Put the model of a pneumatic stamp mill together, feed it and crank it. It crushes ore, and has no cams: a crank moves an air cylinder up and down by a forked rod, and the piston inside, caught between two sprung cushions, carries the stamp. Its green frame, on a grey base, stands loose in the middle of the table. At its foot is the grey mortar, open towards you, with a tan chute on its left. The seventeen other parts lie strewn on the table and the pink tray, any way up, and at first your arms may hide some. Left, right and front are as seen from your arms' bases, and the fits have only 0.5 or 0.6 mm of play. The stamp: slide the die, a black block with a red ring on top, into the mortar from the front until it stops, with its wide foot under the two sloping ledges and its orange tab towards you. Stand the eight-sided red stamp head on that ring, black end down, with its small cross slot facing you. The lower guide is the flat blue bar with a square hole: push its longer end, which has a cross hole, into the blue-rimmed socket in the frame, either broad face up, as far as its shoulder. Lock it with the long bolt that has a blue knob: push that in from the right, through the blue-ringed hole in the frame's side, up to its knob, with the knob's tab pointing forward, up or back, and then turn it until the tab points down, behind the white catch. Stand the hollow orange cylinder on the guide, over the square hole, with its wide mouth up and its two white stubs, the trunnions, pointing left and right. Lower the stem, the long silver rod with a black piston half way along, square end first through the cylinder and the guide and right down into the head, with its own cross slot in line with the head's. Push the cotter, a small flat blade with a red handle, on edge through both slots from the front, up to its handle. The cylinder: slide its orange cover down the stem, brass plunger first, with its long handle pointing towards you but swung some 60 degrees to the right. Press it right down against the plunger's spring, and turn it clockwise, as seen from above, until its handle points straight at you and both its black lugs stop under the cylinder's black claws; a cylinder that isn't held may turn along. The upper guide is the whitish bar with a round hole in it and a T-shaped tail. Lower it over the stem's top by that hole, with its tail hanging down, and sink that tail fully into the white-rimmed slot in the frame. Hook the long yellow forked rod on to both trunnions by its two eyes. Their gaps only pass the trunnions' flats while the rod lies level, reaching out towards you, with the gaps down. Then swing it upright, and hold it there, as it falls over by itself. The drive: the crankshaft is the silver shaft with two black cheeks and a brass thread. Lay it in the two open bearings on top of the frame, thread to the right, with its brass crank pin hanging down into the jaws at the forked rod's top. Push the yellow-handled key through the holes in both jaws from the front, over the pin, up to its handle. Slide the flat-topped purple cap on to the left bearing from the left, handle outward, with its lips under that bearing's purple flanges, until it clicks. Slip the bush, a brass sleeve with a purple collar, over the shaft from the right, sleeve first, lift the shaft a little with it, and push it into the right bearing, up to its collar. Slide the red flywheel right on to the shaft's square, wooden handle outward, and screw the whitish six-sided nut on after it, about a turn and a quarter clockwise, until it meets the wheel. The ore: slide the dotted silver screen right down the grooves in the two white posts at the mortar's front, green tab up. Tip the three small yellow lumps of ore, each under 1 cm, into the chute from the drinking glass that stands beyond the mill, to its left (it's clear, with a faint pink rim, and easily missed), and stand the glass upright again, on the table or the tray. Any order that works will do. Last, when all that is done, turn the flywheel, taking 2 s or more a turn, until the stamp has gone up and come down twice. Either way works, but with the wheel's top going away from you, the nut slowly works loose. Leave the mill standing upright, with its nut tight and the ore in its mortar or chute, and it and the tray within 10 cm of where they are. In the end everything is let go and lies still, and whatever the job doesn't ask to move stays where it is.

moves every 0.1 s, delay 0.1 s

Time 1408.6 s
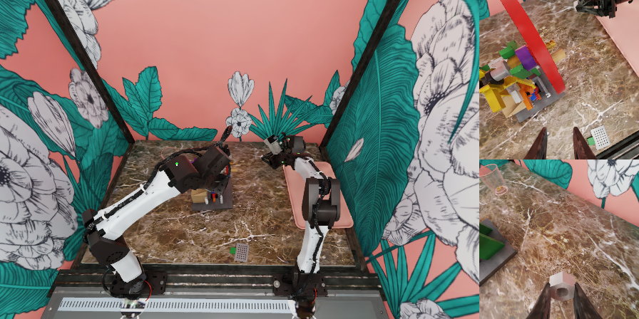C551 R527696408434554551565507576022 L488657350527585545589497454028

R470465491531477502490 L494492504503497500500
R471465490532477501490 L494492504503497500500
R471466488532477501490 L494492504503497500500
R471466486532478501490 L494492504503497500500
R472467484532478501490 L494492504503497500500
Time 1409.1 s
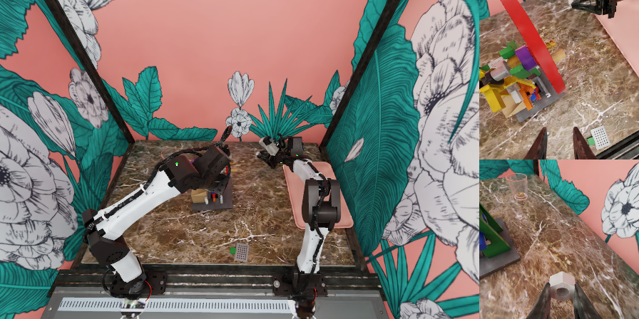C551 R521689406424541550547483586022 L488657350527585545589497454028

R473467483532478501490 L494492504503497500500
R474467482532479501490 L494492504503497500500
R475468480532479502490 L495493503503498500500
R475470478532479502490 L497493502
R476470477532479502490 L497494501
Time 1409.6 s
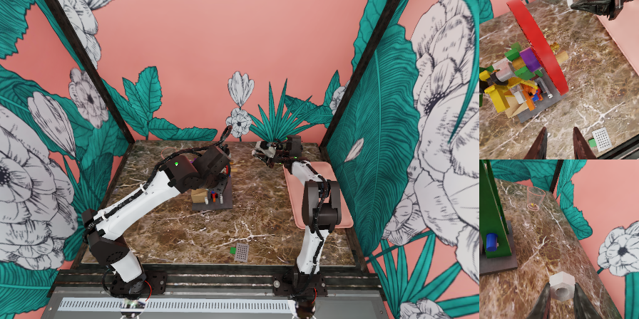C551 R516683402415528544530457585022 L487656351525585546589498455028

R477471476533480501490 L498495500
R478472474533480501490 L498496499
R479472472533481501490 L498496499
R480474472532481501490 L498496499
R481475471532481502490 L498496500
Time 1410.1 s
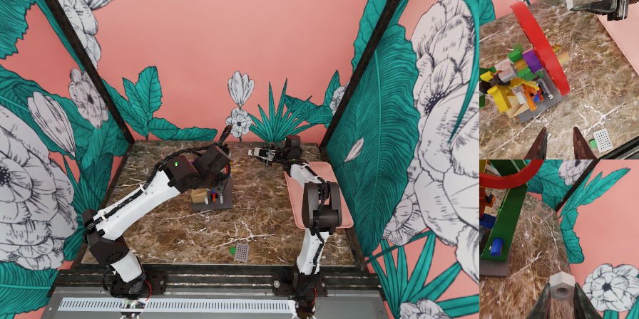C551 R512678396408516535515431571022 L487656351525585547589499455028

R481476470532481502490 L498496500
R483479469532482502490 L498496499
R483480468532482502490 L498496499
R484480468532482502490 L498496499
R485480467532482502490 L498496499
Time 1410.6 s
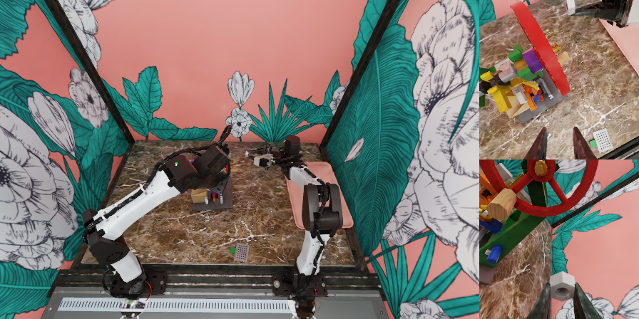C551 R508674390403506524506412548022 L487656351525585547589499455028

R486482466532483502490 L498496499
R487484465532483502490 L498496499
R488486466530484502490 L498496499
R489488469527485502490 L499497499
R491491473522487502490
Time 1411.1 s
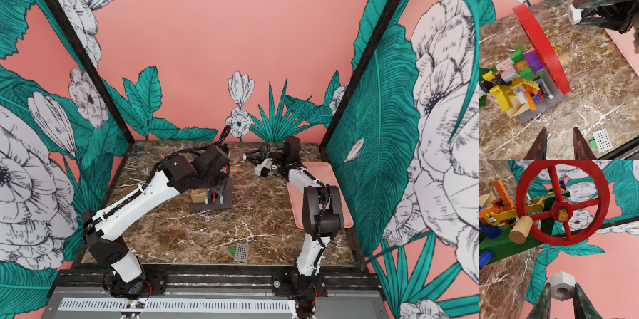C551 R506670383400500510502402518022 L487655351525584548589498455028

R492493476519489502490
R493495477517490502490
R493496478516490501490
R493495478515491501490
R492495479514491501490
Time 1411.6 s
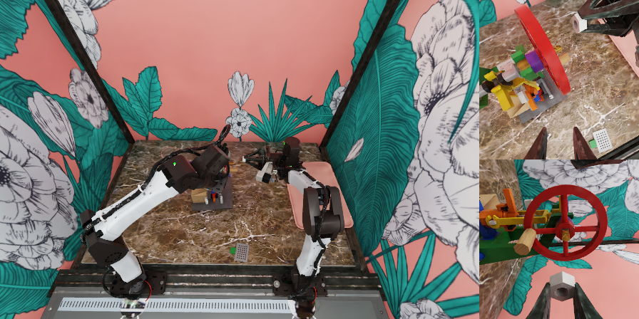C551 R505669379400498501502400499022 L487655351526584548589498455028

R493495481511492501490
R493497483509492501490
R494498486506494501490
R494498487504494501490
R494498488503495501490
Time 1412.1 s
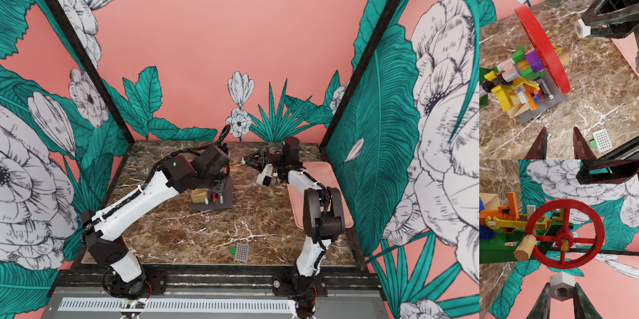C551 R505668377400498497503401489022 L487655351526584548589498455028

R494498488502495501490
R495497489502495501490
R495498489502495501490
R495498489502495501490
R495499489501496501490
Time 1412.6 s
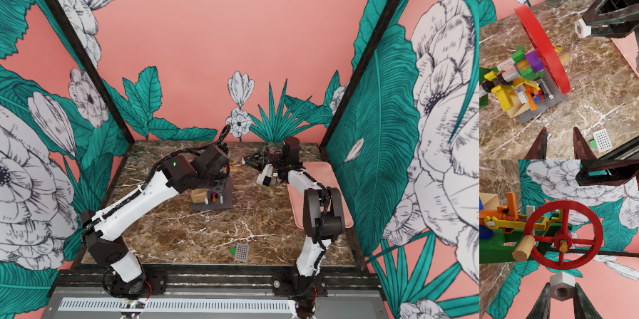C551 R505668377400497497503401487022 L487655351525584548589498455028

R495500489501496500490
R495500489501496500490
R495500489501496500490
R494499490501496500490
R495498490501496501490
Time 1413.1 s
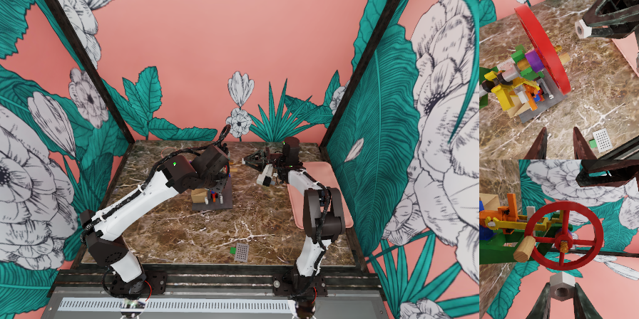C551 R505668376400497497503401488022 L487655351525584548589498455028

R494497490502496501490
R494496491502496501490
R495497491502496501490
R495498490501496501490
R495499490501496500490
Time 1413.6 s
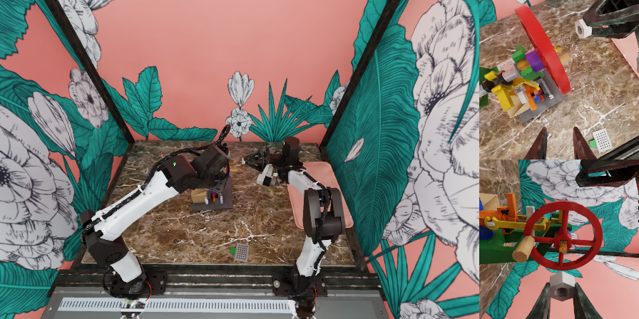C551 R505668377400497497503401487022 L487655351525584548589498455028

R495500490501496500490
R495501490501496500490
R495500490501496500490
R495498490501496501490
R494497491502496501490
